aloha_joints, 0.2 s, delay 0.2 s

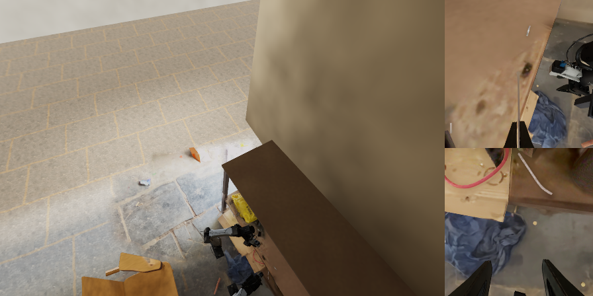R joints 13 45 22 -38 -1 -2, 196 -171 109, 47 13 -87, 26 -96 0, 54. L joints -20 72 81 -57 30 30, 272 33 362, 38 -67 -64, -88 -48 -1, 5. Camera -125 -211 2218, 24 55 -80, 92 -40 0
[-0.341, 1.258, 1.421, -0.991, 0.531, 0.519, 0.05, 0.226, 0.788, 0.389, -0.659, -0.020, -0.034, 0.59]

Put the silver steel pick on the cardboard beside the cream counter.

[-0.292, 0.777, 0.840, -0.917, 0.560, 0.528, 0.00, 0.226, 0.788, 0.389, -0.660, -0.020, -0.034, 0.58]
